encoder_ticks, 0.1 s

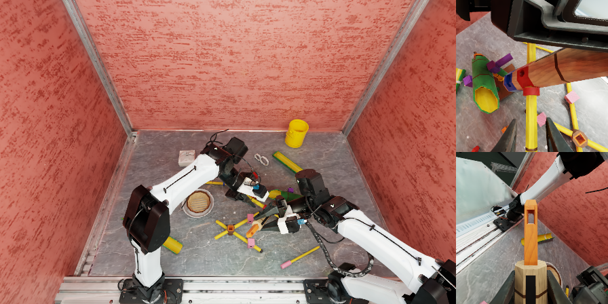R joints 31 65 44 -21 -70 -76, 142 -38 241, -26 94 -23, 74 35 58, 28. L joints -39 107 95 -63 43 85, 239 -35 191, -29 -65 -71, -80 57 -19, 31. Camera -116 61 883, 63 -1 -77, 0 -100 1
2396,2782,2553,1808,1246,1180,28,1606,3268,3134,1328,2542,3012,31

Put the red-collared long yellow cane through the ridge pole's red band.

2396,2782,2553,1808,1246,1180,0,1636,3269,3171,1265,2547,3044,32
